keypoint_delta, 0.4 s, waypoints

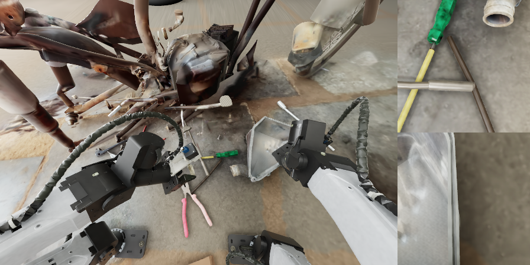R 308 469 164, 42 85 32, 52 7 -85, 34. L -39 435 121, 66 71 25, 41 -6 -91, 49. Camera 560, -2 86 52, 100 2 0

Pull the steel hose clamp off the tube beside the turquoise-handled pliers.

R508442494496498507501500499 L454474499457537494446540477
